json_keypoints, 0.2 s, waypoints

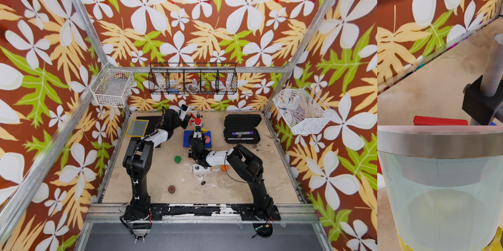R 442 13 130, 99 -5 -14, -5 -100 -2, 40. L 520 59 189, 66 -70 -27, -73 -69 0, 0. Camera -125 60 896, 63 1 -78, 0 -100 -1
{"right": {"points": [323.5, 19.2, 146.9, 443.7, 43.1, 130.8, 440.5, -16.4, 129.3]}, "left": {"points": [440.8, 143.4, 221.5, 512.6, 52.3, 189.1, 527.1, 66.0, 189.0]}}

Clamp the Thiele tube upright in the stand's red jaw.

{"right": {"points": [324.9, 17.9, 134.7, 444.8, 33.1, 115.9, 441.4, -14.4, 115.7]}, "left": {"points": [440.2, 143.2, 222.9, 511.5, 51.2, 191.9, 526.2, 64.8, 191.9]}}
